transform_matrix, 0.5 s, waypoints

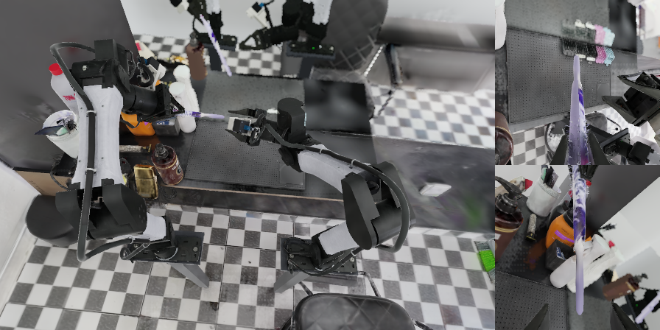R 316 58 223, 35 92 -17, 74 -16 65, 46. L 289 191 287, 42 -53 -74, -4 -82 57, 15. Camera -166 -7 831, 49 1 -87, 6 -100 2
right matrix: -0.576 0.739 0.349 0.316 0.354 -0.159 0.922 0.058 0.737 0.654 -0.170 0.223; gripper: 0.046
left matrix: 0.907 -0.042 0.419 0.289 0.207 -0.823 -0.530 0.191 0.367 0.567 -0.737 0.287; gripper: 0.015

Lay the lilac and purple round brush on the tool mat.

right matrix: -0.577 0.736 0.353 0.316 0.356 -0.162 0.920 0.057 0.734 0.657 -0.169 0.223; gripper: 0.045
left matrix: 0.913 -0.067 0.402 0.288 0.202 -0.782 -0.589 0.174 0.354 0.619 -0.701 0.288; gripper: 0.000
